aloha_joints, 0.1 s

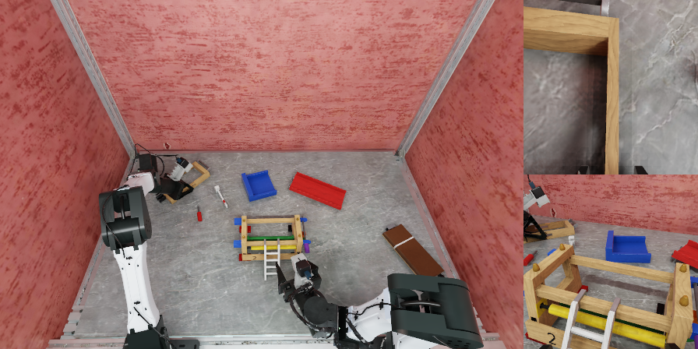R joints 77 94 15 68 57 9, 204 -37 128, 93 34 -11, 34 -94 1, 66. L joints 12 139 103 -29 40 42, 548 316 16, 45 -55 -70, -66 -73 16, 25. Camera -101 51 885, 63 -2 -77, -1 -100 1
[0.217, 2.425, 1.795, -0.506, 0.695, 0.729, 0.27, 1.351, 1.636, 0.261, 1.179, 0.994, 0.155, 0.69]

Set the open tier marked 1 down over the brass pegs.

[0.209, 2.440, 1.822, -0.503, 0.699, 0.735, 0.26, 1.351, 1.636, 0.261, 1.179, 0.994, 0.155, 0.70]
